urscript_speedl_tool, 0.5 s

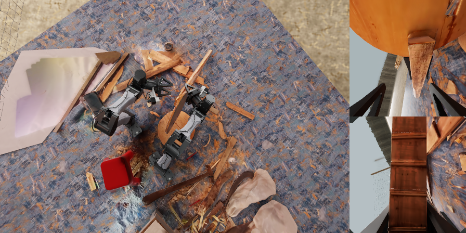R 61 1249 386, -56 20 81, -16 93 -34, 53. L -34 1188 361, 98 8 -19, -13 96 -26, 84. Camera 1418, 0 99 17, 100 0 0

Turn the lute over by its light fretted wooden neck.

speedl(in_tool([0.000, -0.006, -0.001, 0.01, 0.00, -0.01]), a=5) # right
rq_move(223) # right
speedl(in_tool([-0.001, 0.000, 0.001, 0.00, 0.00, 0.01]), a=5) # left
rq_move(26) # left
